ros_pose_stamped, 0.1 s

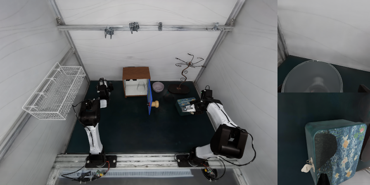R 336 -357 129, 43 7 -90, 89 15 44, 0. L 584 359 150, 96 24 -14, 24 -97 1, 94. Camera -130 65 883, 64 -1 -77, -1 -100 1
right_pose: {position: {x: 0.3359, y: -0.3572, z: 0.1285}, orientation: {x: 0.629, y: 0.745, z: 0.171, w: 0.145}}
right_gripper: {position: 0.0000}
left_pose: {position: {x: 0.5835, y: 0.3593, z: 0.1502}, orientation: {x: -0.749, y: -0.094, z: -0.651, w: 0.077}}
left_gripper: {position: 0.0938}

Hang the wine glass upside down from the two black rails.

right_pose: {position: {x: 0.3359, y: -0.3572, z: 0.1286}, orientation: {x: 0.628, y: 0.745, z: 0.171, w: 0.145}}
left_pose: {position: {x: 0.5847, y: 0.3641, z: 0.1331}, orientation: {x: -0.757, y: -0.096, z: -0.642, w: 0.080}}
left_gripper: {position: 0.0942}
